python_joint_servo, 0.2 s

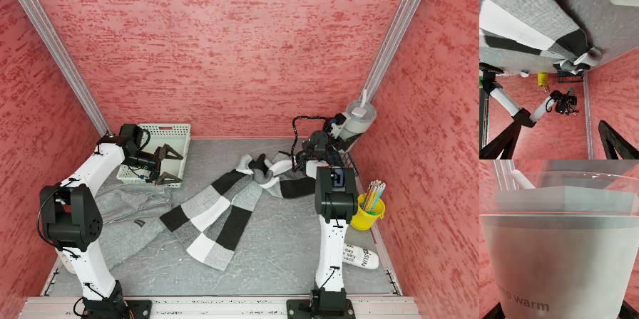R joints -2 133 90 71 62 -18, 550 -476 265, 38 -90 22, -90 -41 -11, 85. L joints -3 110 95 -59 57 -103, 400 144 207, 11 -84 -53, 99 7 9, 94. Camera -130 -65 887, 64 0 -76, 0 -100 0
right.servo_j([-0.042, 2.320, 1.567, 1.237, 1.079, -0.315])
right.gripper.move(0.085)
left.servo_j([-0.047, 1.923, 1.654, -1.028, 0.994, -1.792])
left.gripper.move(0.094)

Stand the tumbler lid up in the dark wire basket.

right.servo_j([-0.039, 2.291, 1.576, 1.172, 1.072, -0.317])
right.gripper.move(0.066)
left.servo_j([-0.047, 1.927, 1.655, -1.027, 0.988, -1.795])
